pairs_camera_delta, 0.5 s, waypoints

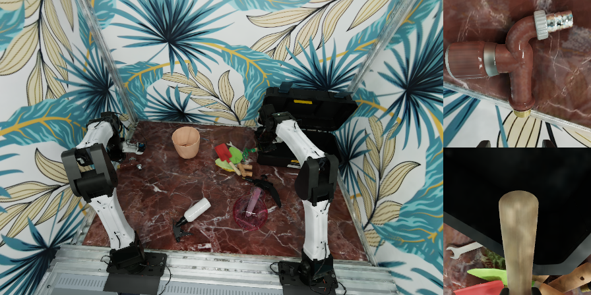R 176 2 900, -13 40 91, 31 89 -35, 16. L -468 47 883, -22 52 82, 22 85 -48, 38. Camera 817, 3 -63 -77

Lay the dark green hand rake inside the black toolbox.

R: position x=+10 y=-30 z=-20 rotation rx=+5.6 ry=-1.1 rz=+2.1 grip=-16 | L: position x=-1 y=+0 z=+0 rotation rx=+0.0 ry=+0.2 rz=-0.3 grip=+1
